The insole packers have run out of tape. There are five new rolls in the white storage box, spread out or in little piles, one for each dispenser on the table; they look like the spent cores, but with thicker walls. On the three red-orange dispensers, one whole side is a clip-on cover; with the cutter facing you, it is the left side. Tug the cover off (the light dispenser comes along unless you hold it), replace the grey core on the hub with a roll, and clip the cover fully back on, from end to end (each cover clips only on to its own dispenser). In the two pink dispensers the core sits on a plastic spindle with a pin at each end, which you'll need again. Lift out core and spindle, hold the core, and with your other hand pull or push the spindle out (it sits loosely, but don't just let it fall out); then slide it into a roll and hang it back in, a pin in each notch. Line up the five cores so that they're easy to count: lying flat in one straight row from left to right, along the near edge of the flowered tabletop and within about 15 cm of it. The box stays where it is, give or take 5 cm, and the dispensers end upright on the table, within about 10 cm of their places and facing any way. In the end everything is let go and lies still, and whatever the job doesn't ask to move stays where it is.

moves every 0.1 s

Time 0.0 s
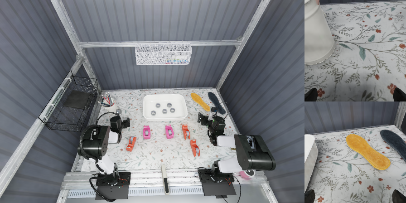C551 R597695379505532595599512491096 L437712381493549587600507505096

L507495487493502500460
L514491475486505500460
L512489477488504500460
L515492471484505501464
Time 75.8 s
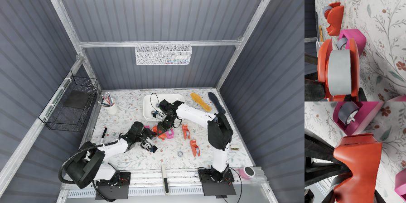C551 R510698340461588472567548557046 L503703342574556538453583469009

R501505500 L507482507504500496492
R501504500 L507482507504500496492
R503501501 L505485506504500495492
R504499502 L504488506504500495492
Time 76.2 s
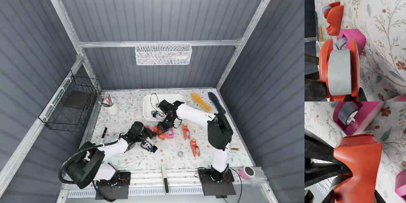C551 R510699340461588472567548557046 L503703342573556538453582469009

R505496502 L503491505504500495492
R505493504 L503493503504501495492
R505494504 L503493503504501495492
R505494503 L503494502504501496492
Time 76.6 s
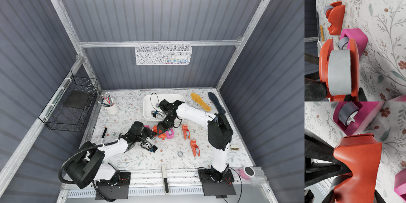C551 R510698341461588473567548557046 L503703342574555539453583470009

R505496503 L502495501503501496492
R505496502 L502496501503501496492
R505496502 L502496501503501497492
R505496502 L502496501503501497492
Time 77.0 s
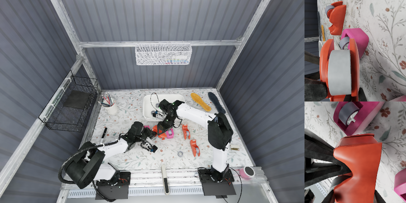C551 R510698341461588473567548557046 L504702343574554539454584471009

R504496502 L502496501502501497492
R504497502 L501498500
R503499502
R503500501
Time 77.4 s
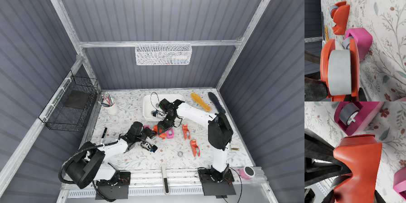C551 R510697341461588473567547557046 L504701343576552540456586473009

R502500500
hold
hold
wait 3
R501500499500500499515
